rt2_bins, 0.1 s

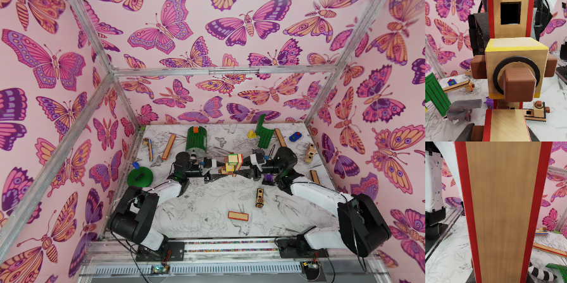R 250 -19 270, -1 100 2, 98 1 20, 31. L 273 22 212, 2 -100 -3, -97 -1 -24, 43. Camera -105 73 888, 62 0 -78, -2 -100 -1

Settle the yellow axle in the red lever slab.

0 128 128 128 128 128 128 255 128 128 128 128 128 128 255
